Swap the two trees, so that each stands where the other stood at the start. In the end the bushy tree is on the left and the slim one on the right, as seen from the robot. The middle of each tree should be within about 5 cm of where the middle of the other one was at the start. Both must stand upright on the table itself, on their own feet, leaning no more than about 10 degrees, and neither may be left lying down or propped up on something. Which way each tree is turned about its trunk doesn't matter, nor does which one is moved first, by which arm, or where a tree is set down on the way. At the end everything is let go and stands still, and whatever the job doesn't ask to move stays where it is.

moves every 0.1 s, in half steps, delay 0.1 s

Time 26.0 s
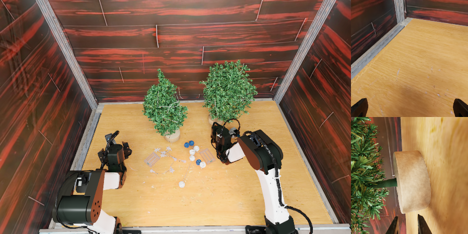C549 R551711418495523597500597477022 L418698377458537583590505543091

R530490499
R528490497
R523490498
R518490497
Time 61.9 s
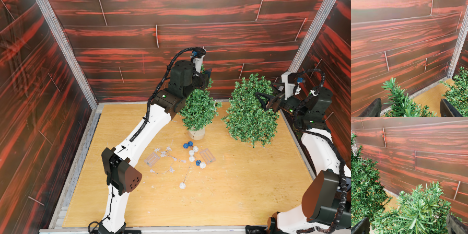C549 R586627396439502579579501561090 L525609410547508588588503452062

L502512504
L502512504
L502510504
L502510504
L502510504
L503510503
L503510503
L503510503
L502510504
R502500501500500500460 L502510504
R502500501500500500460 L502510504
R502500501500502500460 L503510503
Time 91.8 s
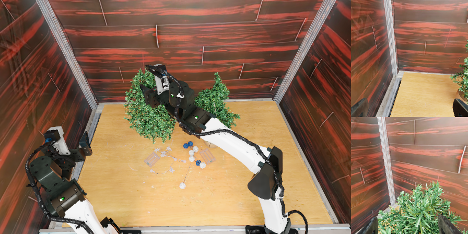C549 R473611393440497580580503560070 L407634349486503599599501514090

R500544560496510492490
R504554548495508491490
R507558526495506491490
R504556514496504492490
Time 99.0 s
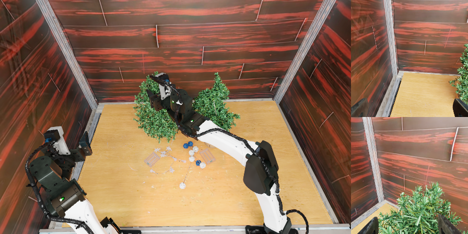C549 R476627402445497583583500555071 L407634349486503599599502514090

R503522497494500492519
R501530498492500491500
R499540502491500489500
R497546503491500489500
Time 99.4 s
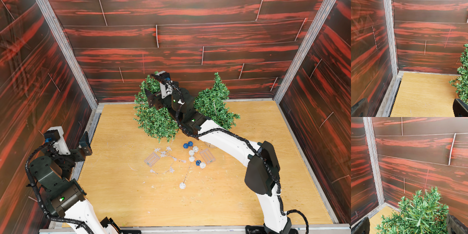C549 R477624402445494583583500555089 L407634349486503599599502514090

R505538491491500489500
R512528479491500489500
R527510458491500492500
R539494444492500494500
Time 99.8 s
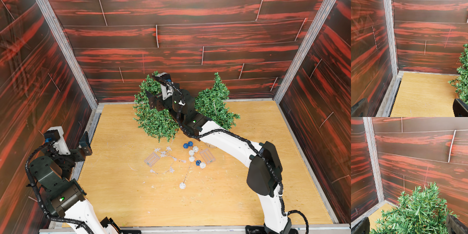C549 R479624399445496583583500555089 L407634349486503599599502514090

R532498449492500494500
R531506445492502494500
R531524445489504491500
R537540440486506488500
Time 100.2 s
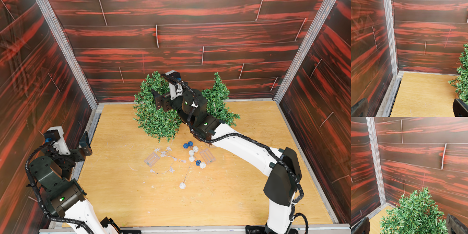C549 R487617389445494583583500555089 L407634349486503599599502514090

R549532445486514488500
R559526448486524491500
R564528455485528490500
R570538462485534487500
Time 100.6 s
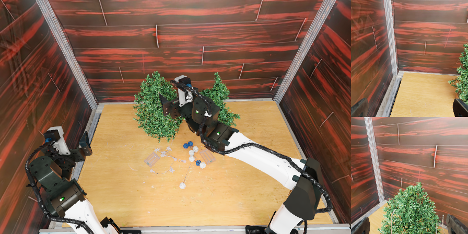C549 R496612379451493587587502550089 L407634349486503599599502514090

R574546471482540485500
R565552479482538485500
R566552477482540485500
R571554474480542483500
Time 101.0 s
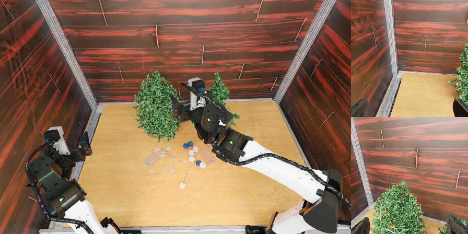C549 R509609372468494595595503532089 L407634349486503599599502514090

R566554477482538485500
R571548474480540486500
R571546474480540486500
R564548473482538485500
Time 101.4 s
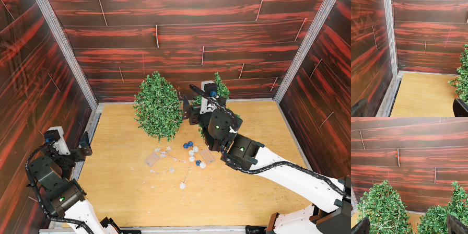C549 R519607367483496598598505517089 L407634349486503599599502514090

R556550477482534485500
R547552482483530483500
R536554488483526483500
R527552489486520483500
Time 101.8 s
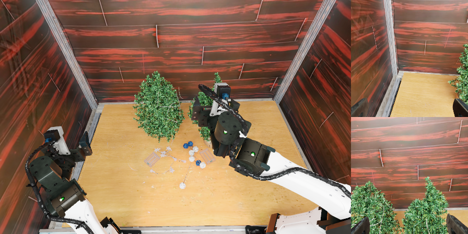C549 R529606363498499600600506502089 L407634349486503599599502514090

R521550491486518483500
R509550495487512484500
R505546497487510484500
R504546495487510484500
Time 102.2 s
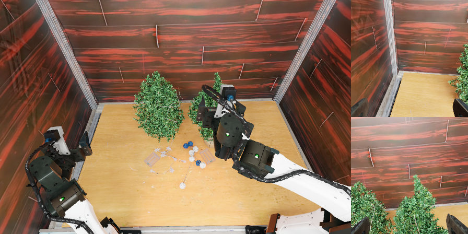C549 R533606362504500600600505496089 L407634349486503599599502514090

R505544494487510484500
R506542492487510484500
R507540495487508484500
R503540497489506485500
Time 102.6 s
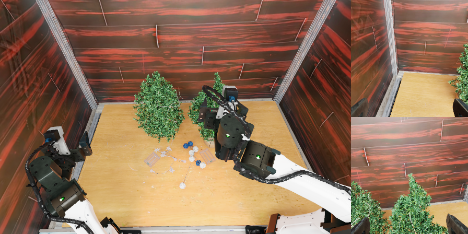C549 R535606361507501600600505493089 L407634349486503599599502514090

R496538499489504485500
R493538499490504487500
R490538502489502485500
R490538502490502487500
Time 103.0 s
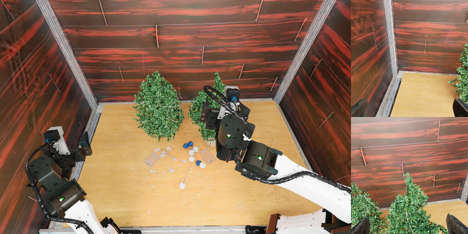C549 R535606360509501600600505491089 L407634349486503599599502514090

R490538502490502487500
R489536501490502487500
R489536501490502487500
R489536501490502487500
R487536503492500485500
R487536503492500485500
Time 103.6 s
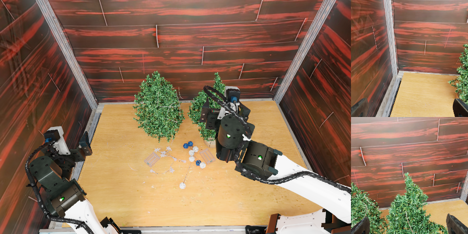C549 R535607360509501600599505491089 L407634349486503599599502514090

R489534504492500485500
R489536504492500485500
R489534504490500487500
R489534504492500485500
R489534504492500485500
R489532504492500488500
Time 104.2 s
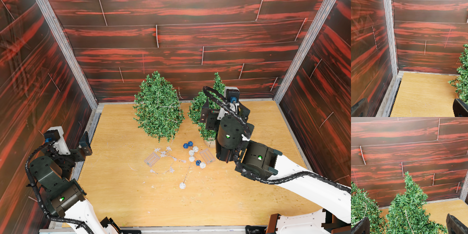C549 R535607360509502600600504491089 L407634349486503599599502514090

R489532504492500488500
R489532504492500488500
R489532504492500488500
R489532504492500488500
R489532504492500488500
R489532504492500488500
R489528504493500489500
R489524504495500491500
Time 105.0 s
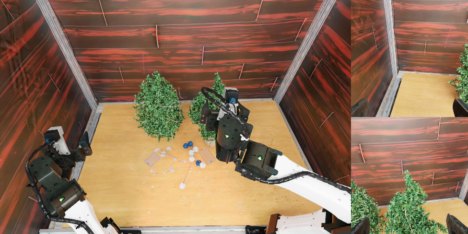C549 R535609360509503600600502491089 L407634349486503599599502514090

R492520504496502492500
R495514503497502495500
R496512502
R496510502
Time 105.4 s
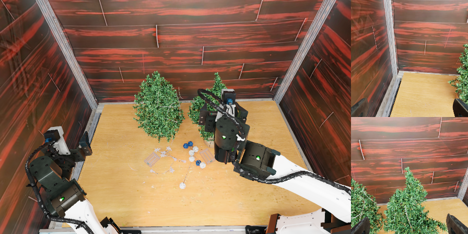C549 R535610360509504600600500491089 L407634349486503599599502514090

R496508502
R496506502
R496506502
R496506502
R497506503
R497506503
R495506503
R497506503
R497506503
R497506503
R497506503
R495504519500506497500
R493502536500512497500
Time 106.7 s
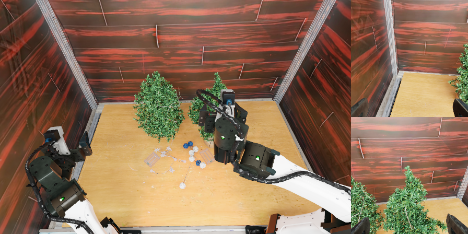C549 R534611360509505599600498491089 L407634349486503599599502514090

R491496560500520500500
R498480574503528503500
R503472581503532505500
R506474580505532504500
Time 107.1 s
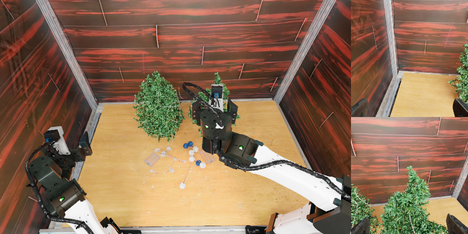C549 R531612371520506598598496480089 L407634349486503599599502514090

R514484580505532504500
R523496579503530503500
R522496552502522501500
R524500543503518503500
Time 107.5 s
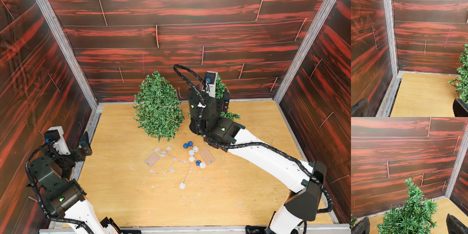C549 R532613385535505594594496465089 L407634349486503599599502514090

R526502537503516503500
R525504542505516504500
R519500534505512504500
R515500526505508504500
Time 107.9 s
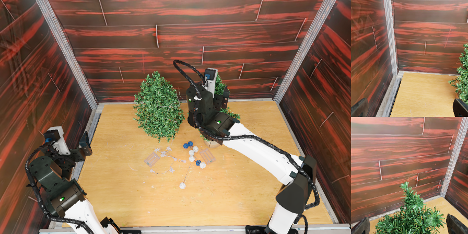C549 R535616390541505591591494459089 L407634349486503599599502514090

R515496520506506505500
R515498520506506505500
R510502519505506504500
R509508521502506501500
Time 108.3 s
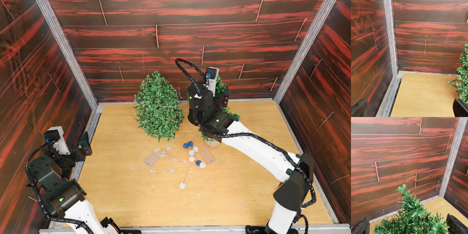C549 R536616392543505590590496457089 L407634349486503599599502514090

R507512519
R510512519502506501500
R513510519503506503500
R511508515503504503500
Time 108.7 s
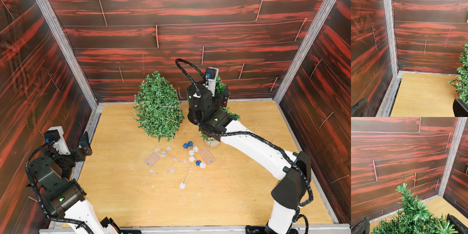C549 R537617394544505590590496456089 L407634349486503599599502514090

R507508511
R504506508
R504504508
R504504508
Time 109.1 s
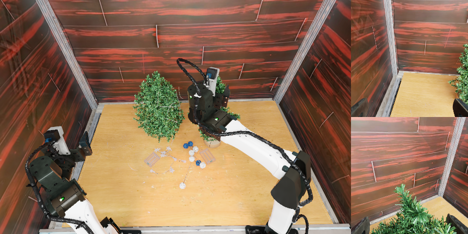C549 R537618394545505589590497456089 L407634349486503599599502514090

R504504508
R504504508
R504504508
R504506508
R501504506
R500504503
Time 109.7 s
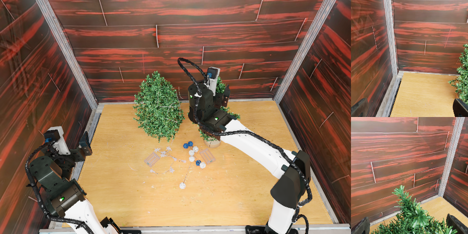C549 R538618395545504589589497455090 L407634349486503599599502514090

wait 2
R505498504
R509496505
R513494506
R513492506
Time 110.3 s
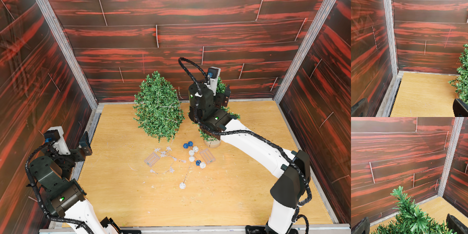C549 R539618396546504589589498454090 L407634349486503599599502514090

R507492504
R504492501
R501492498
R500492497
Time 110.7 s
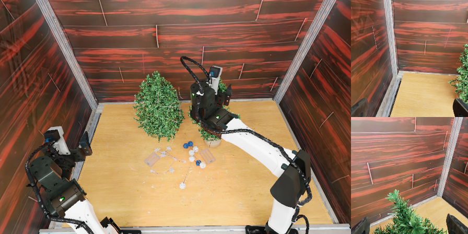C549 R540618396546504589589497454090 L407634349486503599599502514090

R503492497
R503492497
R503492497
R503490497
R503490497
R503490497
R503490497
R503490497
R503490497
R504488495
R504484495
